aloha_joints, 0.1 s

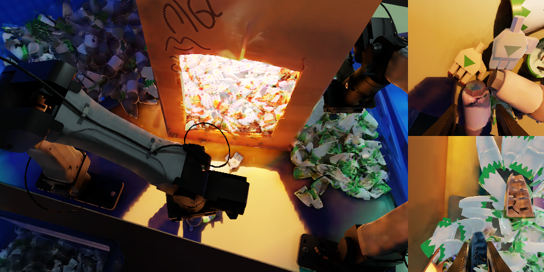R joints 14 97 69 -52 -4 -4, 327 -222 95, 16 10 -98, 31 -95 -5, 23. L joints -86 98 55 -48 0 -111, 20 37 27, -1 2 -100, 43 -90 -2, 46. Camera -113 -30 717, 41 12 -90, 27 -96 0
[-1.496, 1.718, 0.965, -0.834, 0.001, -1.940, 0.50, 0.236, 1.690, 1.209, -0.912, -0.063, -0.067, 0.24]

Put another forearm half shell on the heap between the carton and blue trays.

[-1.496, 1.723, 0.961, -0.830, 0.001, -1.964, 0.50, 0.238, 1.692, 1.183, -0.912, -0.062, -0.063, 0.19]
